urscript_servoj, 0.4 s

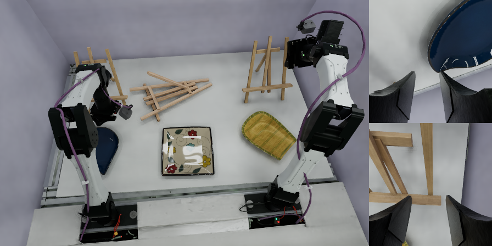R joints -21 112 109 -41 -15 -20, 502 -457 211, 74 0 -67, 7 -99 8, 50. L joints 0 126 108 -87 -3 102, 379 351 66, -25 5 -97, -95 20 26, 37. Camera -95 26 884, 47 -3 -88, -8 -100 -1
servoj([-0.3644, 1.9564, 1.9085, -0.7183, -0.2559, -0.3444]) # right
rq_move(121) # right
servoj([-0.0032, 2.1908, 1.8924, -1.5219, -0.0486, 1.7717]) # left
rq_move(155) # left

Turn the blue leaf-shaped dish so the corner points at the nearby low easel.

rq_move(120) # right
servoj([-0.0032, 2.1865, 1.8843, -1.5446, -0.0489, 1.7717]) # left
rq_move(159) # left
